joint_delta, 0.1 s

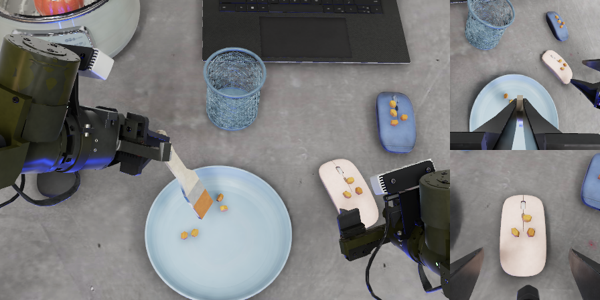R joints 13 69 27 -2 -4 -5, 312 -220 57, 66 22 -72, 32 -95 1, 80. L joints -29 82 67 -29 20 -16, 325 54 196, 40 -63 -67, -47 -77 44, 4. Camera 5 3 727, 51 -4 -86, -1 -100 3

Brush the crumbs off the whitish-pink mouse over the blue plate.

R499492497505489494501 L499496499503494500496
